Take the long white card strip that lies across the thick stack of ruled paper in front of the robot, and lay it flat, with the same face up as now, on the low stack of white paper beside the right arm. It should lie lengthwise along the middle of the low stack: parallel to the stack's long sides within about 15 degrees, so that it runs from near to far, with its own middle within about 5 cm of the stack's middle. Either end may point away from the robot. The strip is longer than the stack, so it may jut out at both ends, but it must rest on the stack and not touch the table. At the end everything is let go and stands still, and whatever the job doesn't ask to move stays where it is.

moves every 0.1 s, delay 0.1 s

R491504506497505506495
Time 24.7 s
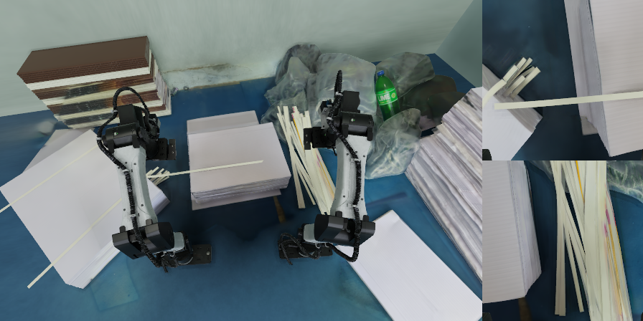C556 R562653371500585552600498503094 L431659361502588547600495505094

R482509512495510511495
R473513516492515515491
R469512517491519517493
R468510516491522518491
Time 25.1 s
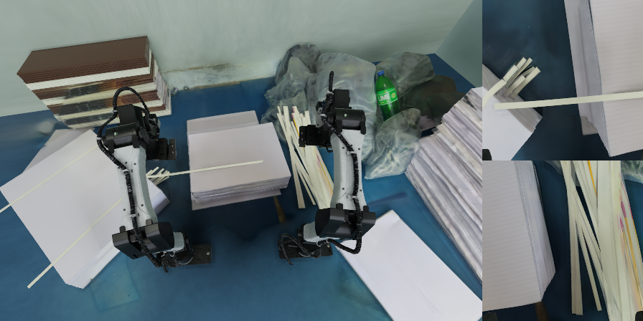C556 R555658375495590544599509495084 L431659361502588547600495505094

R468508515491524517494
R467508513491524516491
R465509512490525516493
R464510510489525515490
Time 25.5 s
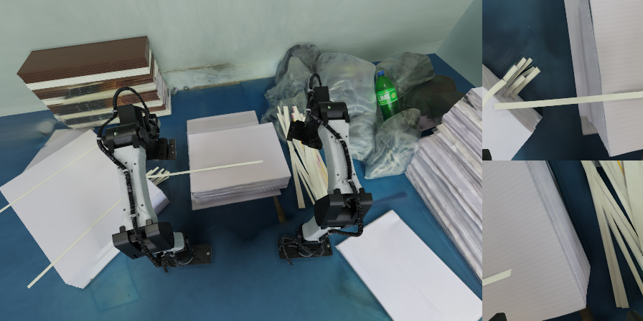C556 R545662380490593535594520473073 L431659361502588547600495505094

R463510510488526514493
R462511508488526513491
R461512506487526512494
R460513503486527511491
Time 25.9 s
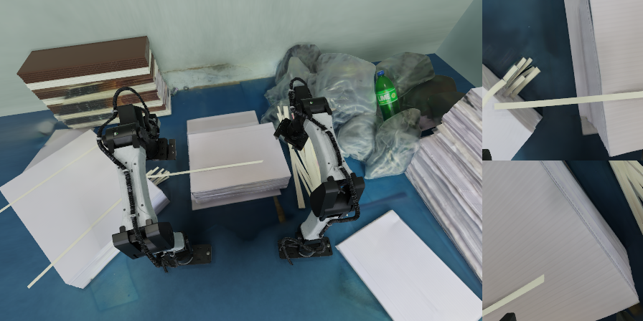C556 R534668383487596525584524451061 L431659361502588547600495505094

R459514502486527510493
R459515499485527509490
R459516497485527508494
R460516495485527506491
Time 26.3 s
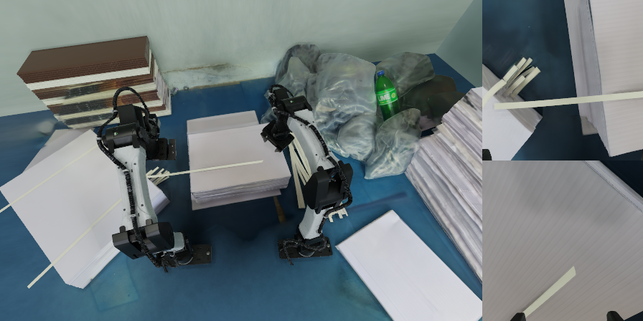C556 R522674384485598515568521430049 L431659361502588547600495505094

R460516493485527505494
R460516491486527504494
R461517489485527503500
R473511492489521502500
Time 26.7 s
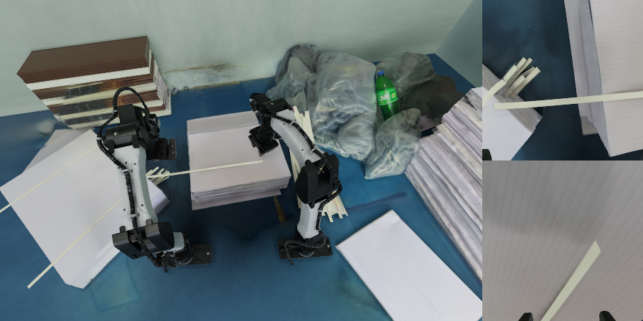C556 R510681382485599505551512414041 L431659361502588547600495505094

R476510493490519501500
R478509492491518500500
R476509491491517500500
R482507492493513500500
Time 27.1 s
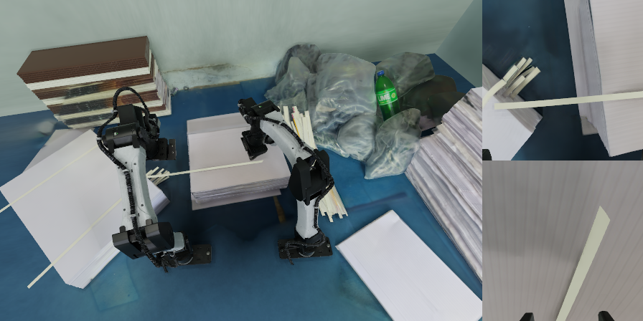C556 R504685381485599500536505407041 L431659361502588547600495505094

R486506493494512499500
R488505493494510499500
R487506493494509499500
R488506493494508499500
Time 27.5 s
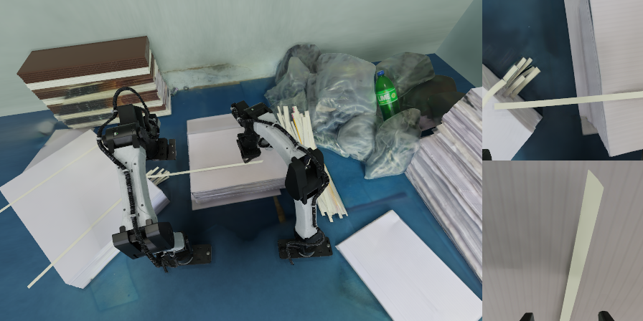C556 R500687380486599497528501404041 L431659361502588547600495505094

R490505493495507499500
R491504493495507499500
R490504493495506499500
R490505493495506499500
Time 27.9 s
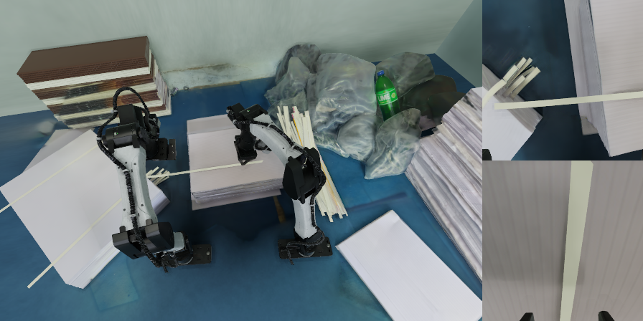C556 R498688379486599496522499403041 L431659361502588547600495505094

R492504494496505499500
R495502495496504499500
R497501496497503499500
R498501497497502499500
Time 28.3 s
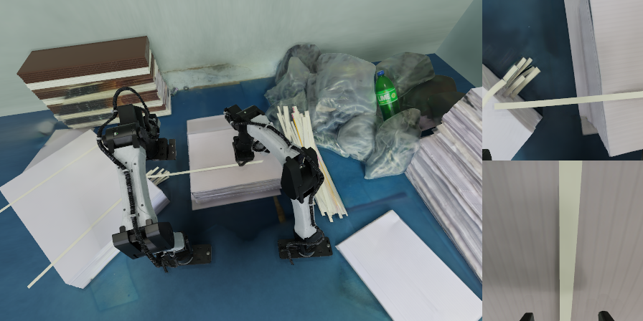C556 R497689378487599495519497402041 L431659361502588547600495505094

R498501496497501499500
R498501496497501499500
R499501495497500499500
R500500494497500499500
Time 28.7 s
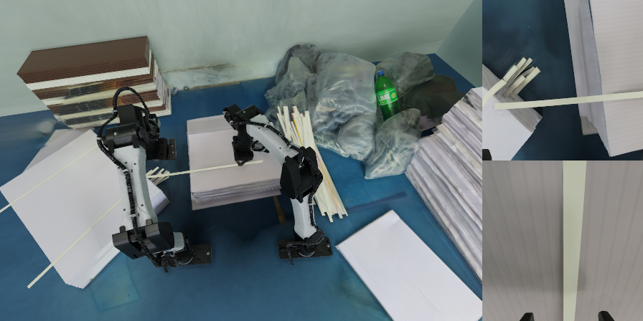C556 R496689379486599495518497402041 L431659361502588547600495505094

R502500494
R503500495
R503500496
R502500498
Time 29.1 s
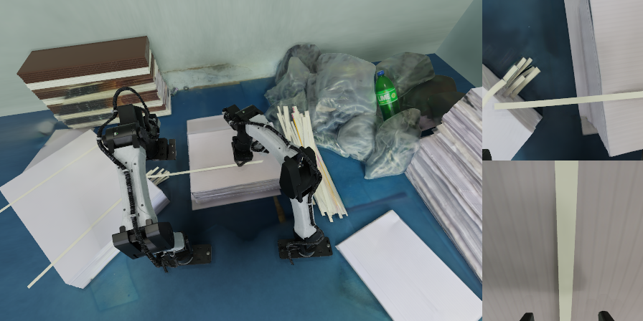C556 R496689378487599493518495402041 L431659361502588547600495505094

hold
hold
hold
hold
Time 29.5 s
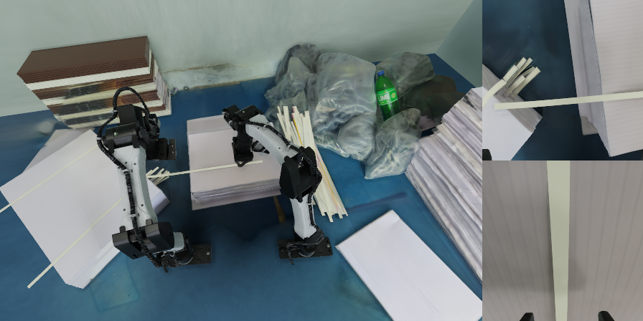C556 R496689377487599492518495402041 L431659361502588547600495505094

R500509502
R500517503
R500520503
R499520504
R497515506503500502500
R497514507503500502500
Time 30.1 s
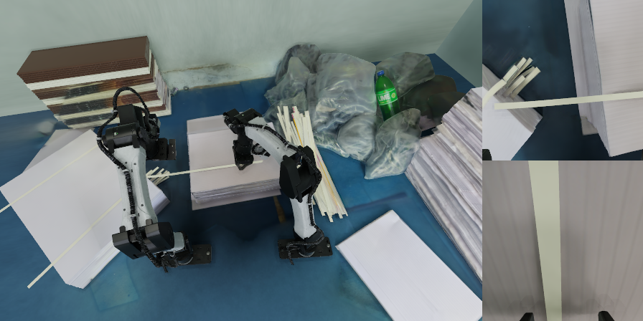C556 R497695376489599490518492402041 L431659361502588547600495505094

R497510507503500502481
R497507506503500502481
R498506504502500502490
R500506501
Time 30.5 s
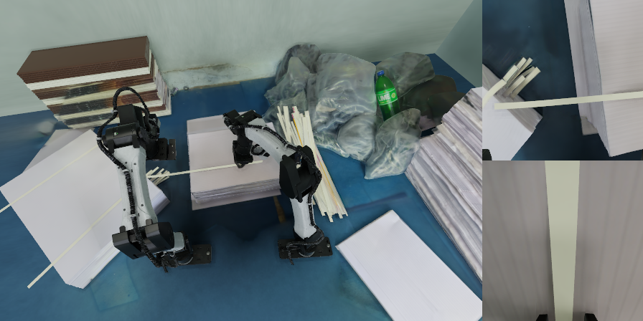C556 R496696378488599492518494402023 L431659361502588547600495505094

R500506501
R500506501
R500506501500500501484
R500506501500500501484
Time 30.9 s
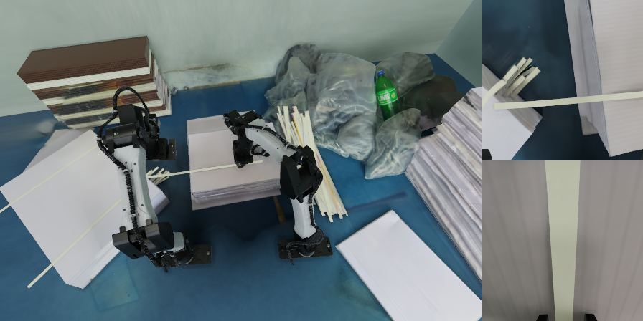C556 R496695379487599494518496402014 L431659361502588547600495505094

R500506498499500500493
R500506498
R500506498
R500506498
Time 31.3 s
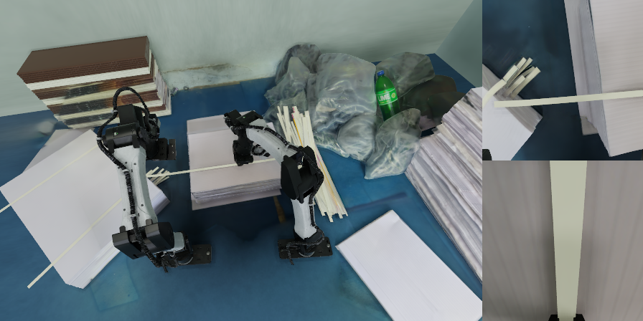C556 R496696378486599494518496402009 L431659361502588547600495505094

R501496498
R502485497
R509471494
R516458491
R516464492
R513474492
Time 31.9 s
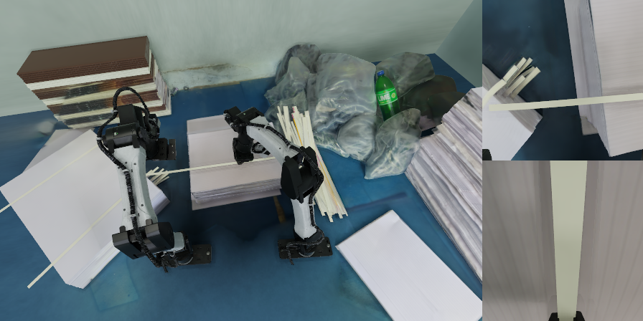C556 R497690377486599492517495402009 L431659361502588547600495505094

R511482494
R508483496
R506483498
R506483499
